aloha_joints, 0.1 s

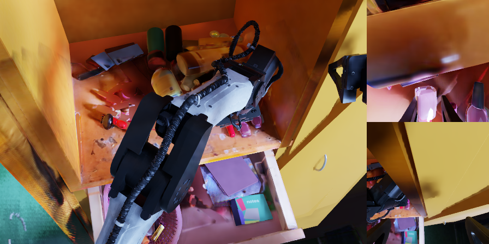R joints -18 52 65 -49 -17 -10, 273 -271 302, 83 2 -56, 1 -100 -3, 94. L joints -45 139 113 -44 -15 -46, 418 -124 16, 42 -5 -91, 5 -100 7, 30. Camera -59 75 705, 56 -10 -82, -18 -98 0
[-0.781, 2.421, 1.974, -0.773, -0.264, -0.802, 0.32, -0.321, 0.905, 1.142, -0.859, -0.288, -0.169, 1.00]

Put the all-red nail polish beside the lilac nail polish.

[-0.778, 2.390, 2.063, -0.916, -0.269, -0.805, 0.31, -0.321, 0.905, 1.142, -0.859, -0.288, -0.169, 1.00]
